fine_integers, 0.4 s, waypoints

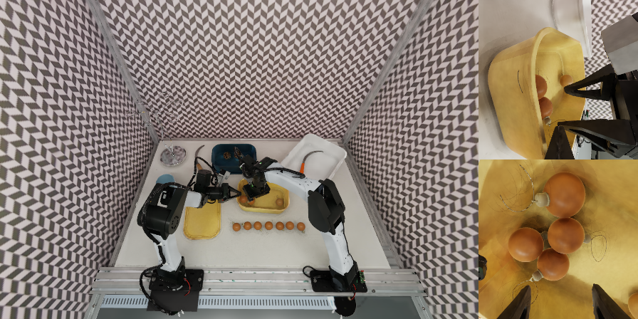R 326 3 66, 4 10 -99, 47 -88 -7, 54. L 336 74 76, 16 -93 -31, -17 -34 92, 0. Camera -111 64 882, 63 1 -78, 1 -100 0
32591,287,6626,-29662,-7310,-1020,5407,33578,7383,7643,18998,-534,2740,0

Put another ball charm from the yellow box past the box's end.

32790,1289,2877,-27826,-10245,-1140,5274,33281,7648,6679,19307,-235,2483,0
